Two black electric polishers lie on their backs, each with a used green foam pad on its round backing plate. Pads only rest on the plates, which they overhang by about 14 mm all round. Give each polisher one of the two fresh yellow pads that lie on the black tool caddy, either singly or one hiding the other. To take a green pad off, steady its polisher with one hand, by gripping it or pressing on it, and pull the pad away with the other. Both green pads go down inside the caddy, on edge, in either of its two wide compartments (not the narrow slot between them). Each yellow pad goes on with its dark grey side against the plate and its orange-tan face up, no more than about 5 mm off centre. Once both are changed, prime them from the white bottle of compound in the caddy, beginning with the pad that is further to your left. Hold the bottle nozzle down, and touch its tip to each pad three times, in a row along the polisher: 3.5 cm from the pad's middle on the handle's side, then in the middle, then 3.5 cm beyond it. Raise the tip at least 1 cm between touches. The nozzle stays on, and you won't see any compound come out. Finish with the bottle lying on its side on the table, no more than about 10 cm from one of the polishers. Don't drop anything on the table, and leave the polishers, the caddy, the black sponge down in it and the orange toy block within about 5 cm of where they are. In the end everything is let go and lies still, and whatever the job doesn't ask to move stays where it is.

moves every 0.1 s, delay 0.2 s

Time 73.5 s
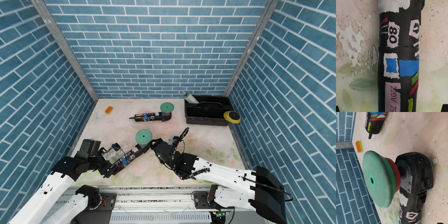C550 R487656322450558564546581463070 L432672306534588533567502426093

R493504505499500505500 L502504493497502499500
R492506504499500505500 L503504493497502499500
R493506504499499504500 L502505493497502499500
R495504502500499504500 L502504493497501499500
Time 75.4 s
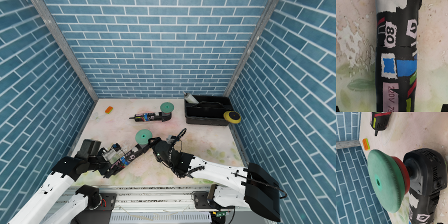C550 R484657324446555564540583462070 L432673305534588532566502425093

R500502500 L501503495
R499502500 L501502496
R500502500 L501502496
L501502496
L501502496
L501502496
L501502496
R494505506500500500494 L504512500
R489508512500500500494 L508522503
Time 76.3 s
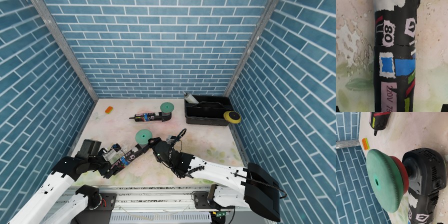C550 R484657324446555564540583462070 L432673305535588531566501425093

R486510515500500500495 L510528508499501499493
R485503515 L510524513502500499493
R483493514503499503500 L509517518505499498500
R485486511504499504500 L508508517506499498500
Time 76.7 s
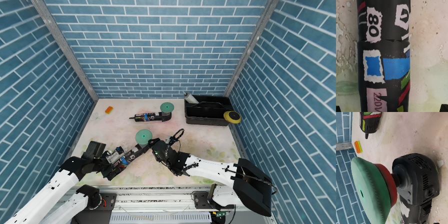C550 R483665327449559562543580459063 L434682303535591524564496423087

R486486510504499503500 L506506516506498498500
R488489509504499503500 L505505514505498499500
R489491509504499502500 L504507512504498499500
R489492509503499502500 L504507510503499500500
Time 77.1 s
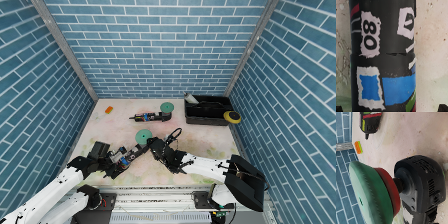C550 R481665329448557563541582460063 L436686306536590525564496423087

R490490509503499502500 L503506510503499500500
R489489509503499502500 L503506510503499500500
R489490508503499502500 L502506510503498500500
R490490506503499502500 L502504509504498500500
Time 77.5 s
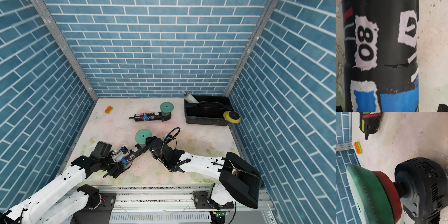C550 R479666331448557563541582460063 L437689307537590525563496423087

R492490505503499501500 L501502508504498500500
R494488504503499501500 L500500507503498500500
R494488504503499501500 L499499506503498501500
R494489504503499501500 L499499506502498501500
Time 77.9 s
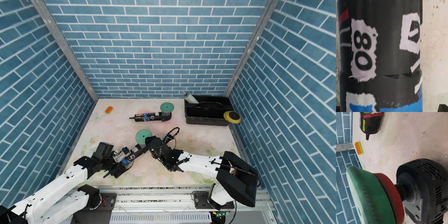C550 R478667332448557563541582460063 L438691307537589526563496423087

R494489504503499501500 L499499505502498501500
R494489504503499501500 L498499505502498501500
R494489504503500501500 L498498506503498501500
R494489504 L499498506503498501500
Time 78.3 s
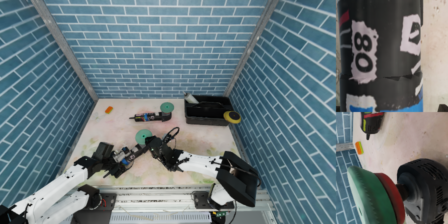C550 R478667332447557563541582460063 L438691308537589526563496423087

R495491503 L499498506503498501500
R497494503 L498498506503498501500
R498494503 L498498506503498501500
R498494503 L498499505503498501500
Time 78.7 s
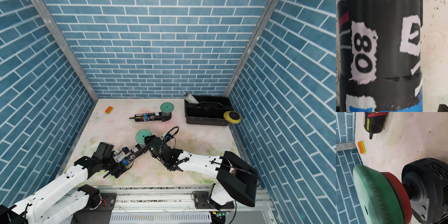C550 R477665332447556564540583461063 L438691308537589526563496423087

R497494502 L498499505503498501500
R497494502 L498499505502498501500
R497494502 L498498505502498501500
R498494503 L498498505503498501500
R498494503 L498498506503498501500
R498495503 L498498506503498501500
R499496502 L498498505502498501500
R499496502 L498498505503498501500
R499496502 L498498506503498501500
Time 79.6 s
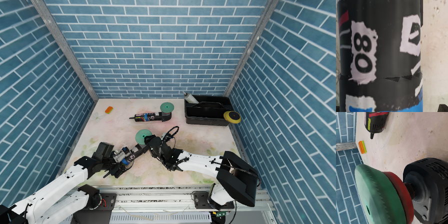C550 R477665332447555564540583462063 L438691308537589526563496423087

R499496502 L498498506503498501500
R499496502 L498498505502498501500
R499497502 L498498506503498501500
R500498502 L498498506503498501500
L498498505503498501500
L498498505503498501500
L498498505502498501500
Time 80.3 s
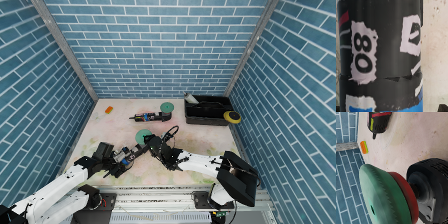C550 R477664333447555565540584463063 L438691308537589526563496423087

R500500500500500500460 L498498505502498501463
R500500500500500500460 L498498505503498501463
R500500500500500500460 L498498505502499501480
R500500500500500500476 L500498504502499500488
R500500500500500500482 L500498504502499500488
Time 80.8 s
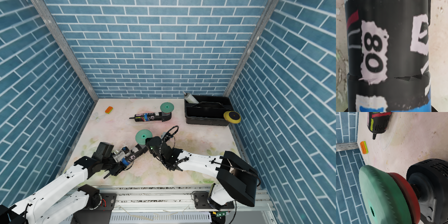C550 R477664333447555565540584463022 L438691308536589527564497423062

R500500500500500500482 L500498503502499500488
R500500500500500500482 L500498504
R501488499 L500498504
R502477498 L500498504
R507464500 L500498504
R514455502 L500498504
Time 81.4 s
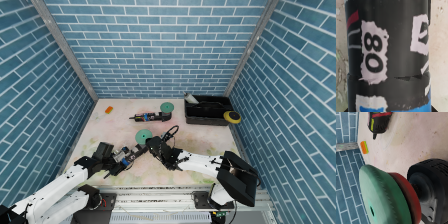C550 R476663333447555565540584463019 L438691308536589527564497423062

R514466501 L500498504
R518475505 L500498503
R519486505497498497490 L500498503
R520487506496497496490 L500498503
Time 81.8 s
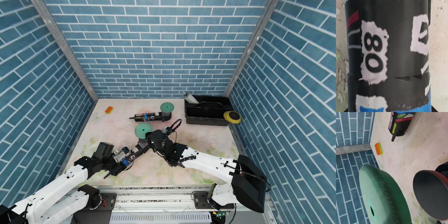C550 R479648336446551567537586465019 L438691308536589527564497423062

R516483503497497498490 L500498503
R511482500498496500490 L500498503
R509486498498496500490 L500498503
R508490498498496499490 L500498503
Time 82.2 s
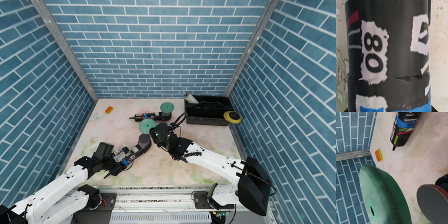C550 R484644340449553567538584463019 L438691308536589527564497423062

R507490498498496500490 L500498503
R506489497499496500490 L500498503
R506488497499497501490 L500498503
R505487497499497501490 L500498503
